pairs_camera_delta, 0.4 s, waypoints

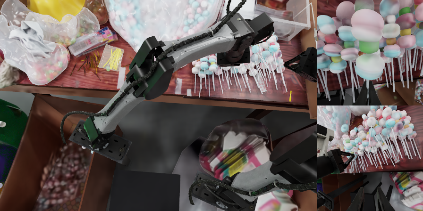R 381 -114 652, -29 -18 94, 88 34 33, 22. L 255 -153 800, 23 12 97, 97 -4 -23, 3. Camera 814, 0 -34 -94

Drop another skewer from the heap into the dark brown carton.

R: position x=+0 y=+0 z=+0 rotation rx=+0.0 ry=+0.0 rz=-0.1 grip=+1 | L: position x=-2 y=-5 z=-20 rotation rx=+1.7 ry=+3.8 rz=-1.4 grip=-2
